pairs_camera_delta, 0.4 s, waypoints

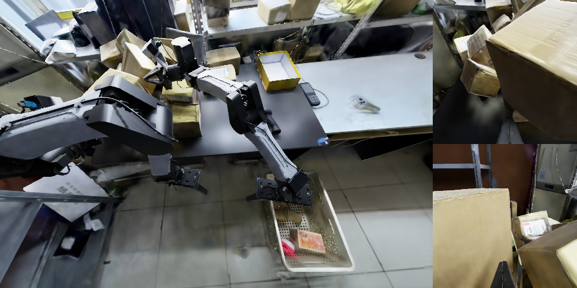R -280 -263 491, -97 23 -2, -21 -86 46, 0. L -402 -65 401, -19 -59 78, 97 -25 4, 0. Camera 551, -7 -45 -89

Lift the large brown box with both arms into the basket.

R: position x=-2 y=+3 z=-4 rotation rx=+0.0 ry=+0.0 rz=+0.1 | L: position x=+2 y=-4 z=+2 rotation rx=+0.0 ry=+0.1 rz=-0.1
